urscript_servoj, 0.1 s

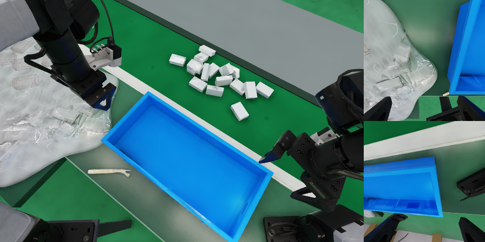R joints 16 57 52 -82 -20 65, 113 -212 142, -6 35 -93, -75 -63 -18, 90. L joints -18 106 95 -81 0 19, 321 211 133, -4 3 -100, -60 -80 0, 91. Camera 50 -3 557, 42 -2 -91, -3 -100 1
servoj([0.2712, 0.9944, 0.9140, -1.4399, -0.3526, 1.1303]) # right
rq_move(6) # right
servoj([-0.3123, 1.8504, 1.6557, -1.4093, -0.0053, 0.3346]) # left
rq_move(3) # left

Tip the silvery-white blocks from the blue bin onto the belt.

servoj([0.2694, 0.9653, 0.9535, -1.4401, -0.3337, 1.1576]) # right
rq_move(0) # right
servoj([-0.2992, 1.7915, 1.6380, -1.3804, 0.0216, 0.3565]) # left
rq_move(1) # left
